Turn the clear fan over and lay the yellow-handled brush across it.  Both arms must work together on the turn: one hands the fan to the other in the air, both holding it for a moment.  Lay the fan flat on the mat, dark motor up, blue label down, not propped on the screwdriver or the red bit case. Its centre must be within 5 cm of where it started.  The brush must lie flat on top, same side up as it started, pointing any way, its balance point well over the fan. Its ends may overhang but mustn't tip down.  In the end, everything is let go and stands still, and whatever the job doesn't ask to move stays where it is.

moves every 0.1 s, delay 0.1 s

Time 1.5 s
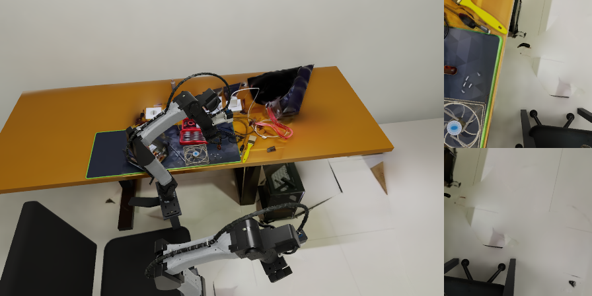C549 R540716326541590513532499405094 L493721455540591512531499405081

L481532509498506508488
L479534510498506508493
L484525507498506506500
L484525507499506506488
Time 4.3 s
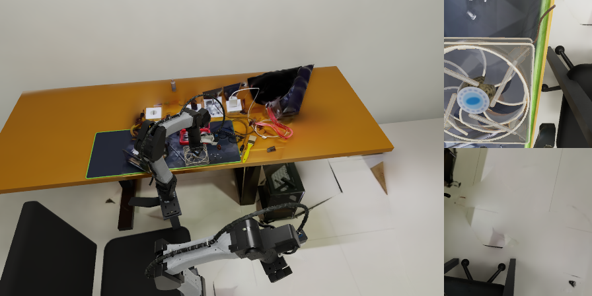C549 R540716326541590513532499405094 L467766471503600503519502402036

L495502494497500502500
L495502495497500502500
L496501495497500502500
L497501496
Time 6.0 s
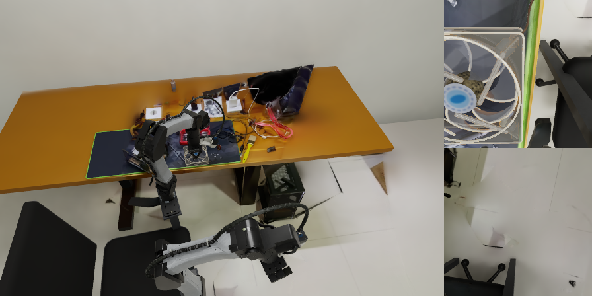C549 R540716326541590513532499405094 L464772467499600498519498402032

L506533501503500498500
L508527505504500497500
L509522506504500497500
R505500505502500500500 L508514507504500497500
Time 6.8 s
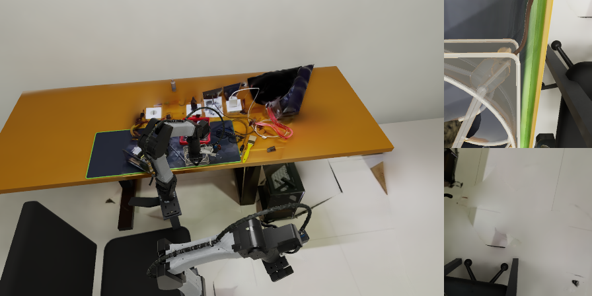C549 R542717328539591515532502405094 L465783467500600499518499402032

R533493538515502495492 L504502500
R534490541517502494492 L503502500
R535488545518501493495 L503502499
R528488536515501494500 L502502500
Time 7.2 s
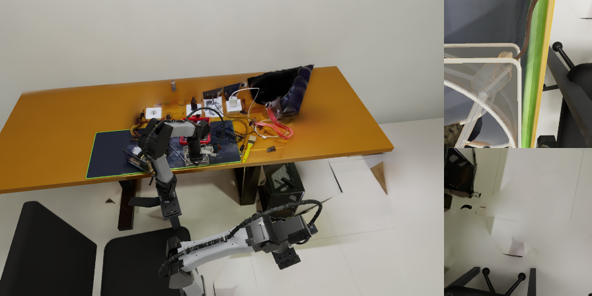C549 R551719340540588526531514406086 L466783468500600500518500402032

R527488537515501495500
R526487541516501496500
R528488548518500496500
R523490539515500496500
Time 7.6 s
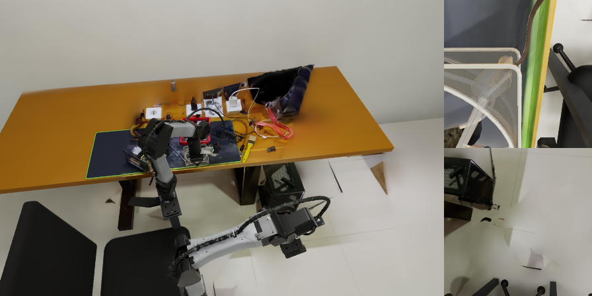C549 R557719349540585534530524407086 L466784468501600500518500402032

R522490539515500497492 L500500499500500500468
R521488542516500497492 L500500499500500500468
R523489550518499498500 L500500499499500500487
R519489541515499498500
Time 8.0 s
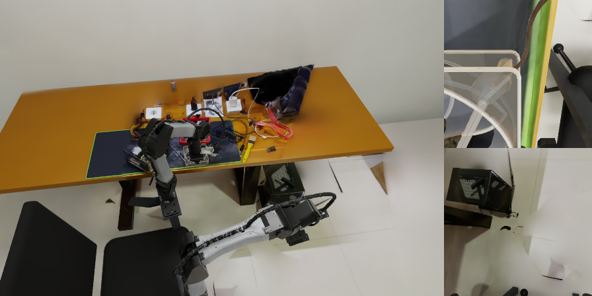C549 R561720359539581544529535411079 L466784468501600501519500402004

R518488542516499499500 L500495500
R516487545516499499500 L500490500500500499500
R516487552518497499500 L501486501
R513489543515497499500 L501485501
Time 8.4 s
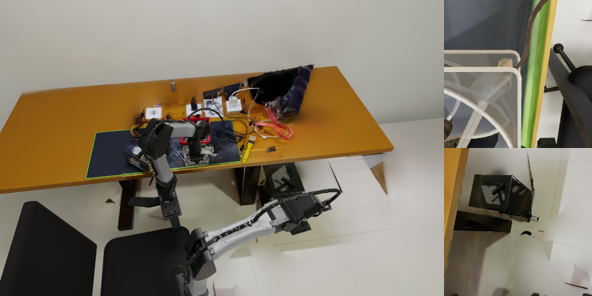C549 R565721371537576553528546415079 L466784467501600500519500402004

R512489543515498500493 L503477503
R511488545516498500493 L504470504503500497497
R510487554518497501495 L505464504503500496497
R509488544515497500500 L504470503502500496497
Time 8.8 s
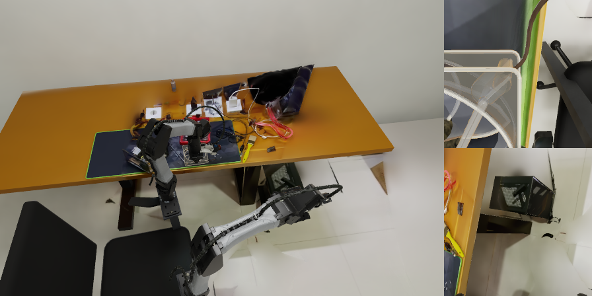C549 R567722384532571563527557422072 L466778467501600500519500402004

R507489544515496501500 L505475501500499495497
R505488545516496502500 L507478499498498493497
R504488553517495502500 L509477499498497490497
R503488544514495501500 L509478502500497490497
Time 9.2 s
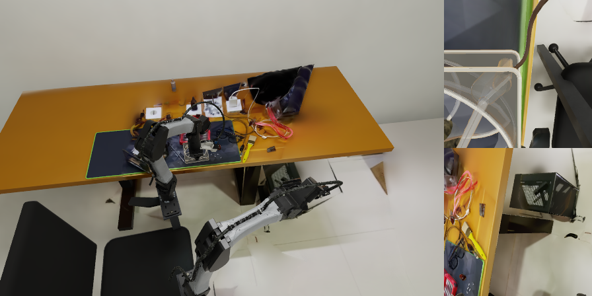C549 R568723394528566570525565429072 L467774467503600498519498402004

R500489544514495502493 L511481503500496487497
R499488545515495503493 L514483504500495485497
R496489552516494504500 L517484504499495482497
R497490544514495503500 L516485505500496485497
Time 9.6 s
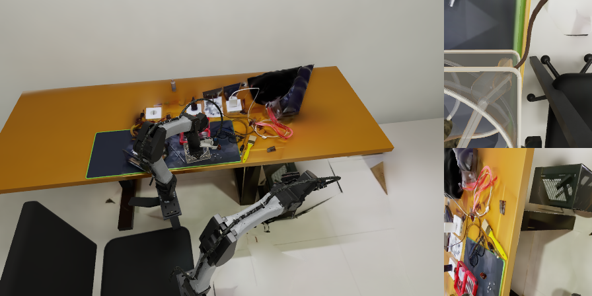C549 R566725408520559578523575438065 L469771466514599496522493403004

R494491543514494504495 L518485506501496483497
R493490543514494504495 L519484507501496482497
R490491549515493505500 L520483508501495480497
R492491541513494504500 L517485506501496483497
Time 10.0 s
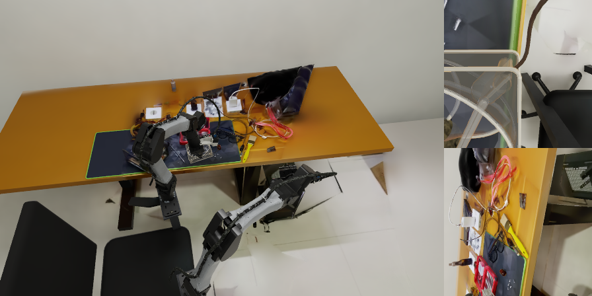C549 R564727417513554583519581444061 L473769466524597495524489404004

R489492541513493505500 L517485505501497482497
R487491541513493505500 L517483505501497481497
R484491546514491506500 L518481507501496479497
R485492539512492504500 L516482507502497482497
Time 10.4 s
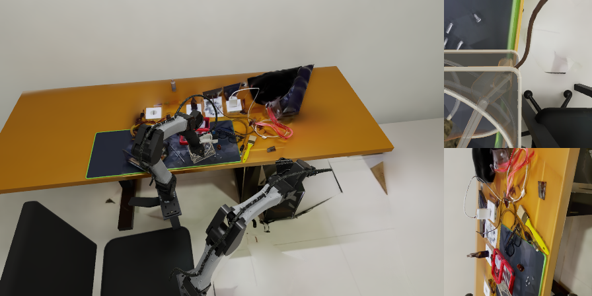C549 R559729430503547588514587453061 L476766466538592494527483405004

R483493538512492505492 L517481506502498482497
R481493537512492506492 L517479506502498480497
R478495542512490507500 L518476507502498478497
R481495535510491506500 L515479507503499481497
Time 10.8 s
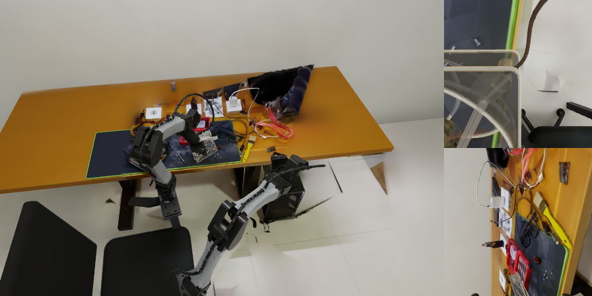C549 R553731439493541591509591460054 L479763467550586494527478406004

R478496534510491506500 L516476507503499481497
R476495533510491507500 L516474507503499480497
R472496537511490508500 L516471507503499478497
R476496531510491506500 L513474507504500481497
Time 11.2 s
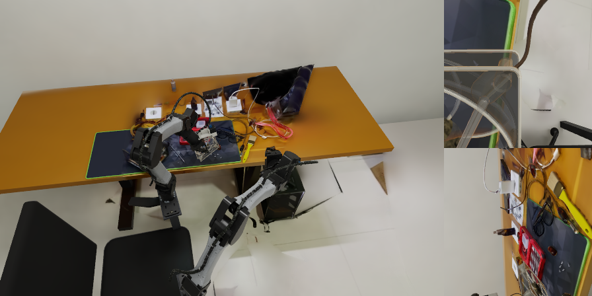C549 R546734448483535592503594465054 L482759468561579495526474407004

R473498530509490506493 L513473506504500480497
R472497529509490507493 L513471506504500479497
R468499532509488508500 L513468506505500477497
R473498526508490506500 L511470506505501480497
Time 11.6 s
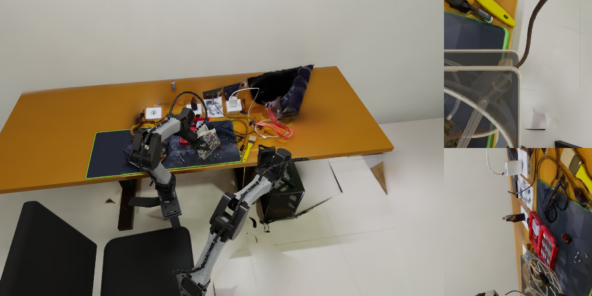C549 R537737456472529591496595468047 L484755469572570496524470408004

R470500524508489506495 L511468505506502480497
R468499523508489507495 L510466505506502479497
R464501525508488508500 L509464505507502477497
R470501521507489506500 L508468504506502480497
